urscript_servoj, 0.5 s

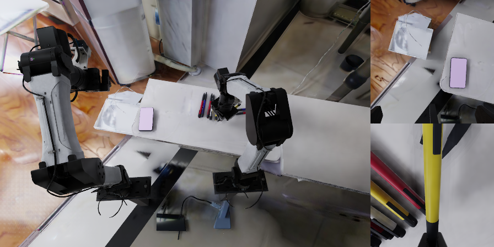R joints 9 96 60 -54 0 63, 273 -188 43, -2 1 -100, -81 -59 1, 9. L joints 12 77 97 -83 7 11, 280 269 304, 47 -2 -88, -1 -100 2, 95. Camera -159 -13 841, 46 -1 -89, -5 -100 -1
servoj([0.1519, 1.6798, 1.0416, -0.9501, -0.0051, 1.0922]) # right
rq_move(231) # right
servoj([0.2121, 1.3436, 1.6961, -1.4454, 0.1189, 0.1844]) # left
rq_move(0) # left

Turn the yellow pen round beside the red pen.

servoj([-0.0122, 1.6300, 0.9673, -0.9195, -0.0057, 1.3774]) # right
rq_move(248) # right
